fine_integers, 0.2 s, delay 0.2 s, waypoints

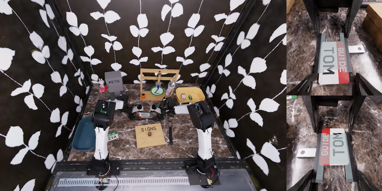R 377 -21 13, 5 82 -57, 100 -6 1, 70. L 379 84 13, -3 -79 -61, -100 5 -1, 76. Camera -131 74 873, 64 -2 -77, -1 -100 1
37705,-2128,1331,-16987,-16014,-8945,6960,37867,8404,1276,16228,-17111,8109,7589

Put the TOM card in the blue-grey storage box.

37543,-2073,1322,-16930,-16062,-8946,5843,37918,9389,1320,16282,-17132,8242,4200
